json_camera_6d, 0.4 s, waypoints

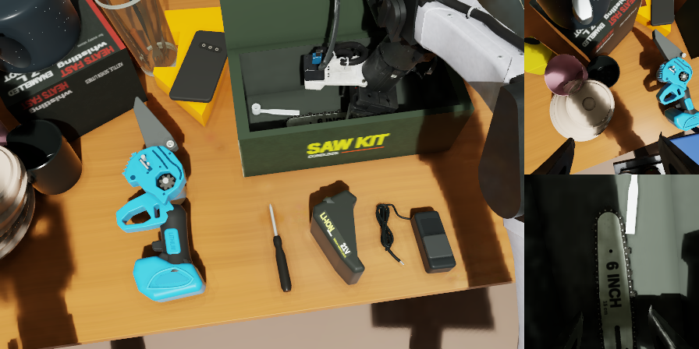R 145 -110 793, -32 40 86, 3 -90 43, 60. L -352 -41 501, 15 1 99, 97 19 -15, 74. Camera 711, -4 -45 -89
{"right": {"position": [0.145, -0.110, 0.793], "rotation": [-0.948, -0.159, -0.275, 0.025, -0.901, 0.433], "gripper": 0.060}, "left": {"position": [-0.352, -0.041, 0.501], "rotation": [0.186, -0.982, -0.022, 0.971, 0.187, -0.146], "gripper": 0.074}}

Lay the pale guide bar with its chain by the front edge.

{"right": {"position": [0.147, -0.097, 0.822], "rotation": [-0.932, -0.173, -0.319, 0.014, -0.896, 0.444], "gripper": 0.060}, "left": {"position": [-0.351, -0.041, 0.502], "rotation": [0.187, -0.982, -0.022, 0.971, 0.188, -0.147], "gripper": 0.074}}
